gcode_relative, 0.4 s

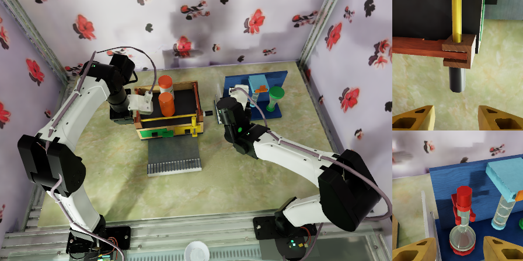R 381 -176 199, 91 -20 -35, -21 -98 1, 34. L 368 202 181, 21 7 -98, -98 -5 -21, 33. Camera -117 -19 841, 52 -2 -85, -7 -100 -2

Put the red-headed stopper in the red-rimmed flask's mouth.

T1 G91 G1 X0.2 Y-0.2 Z-0.4 A0.0 B0.0 C0.0 S35.0
T2 G91 G1 X0.0 Y0.0 Z0.0 A0.0 B0.0 C0.0 S33.3
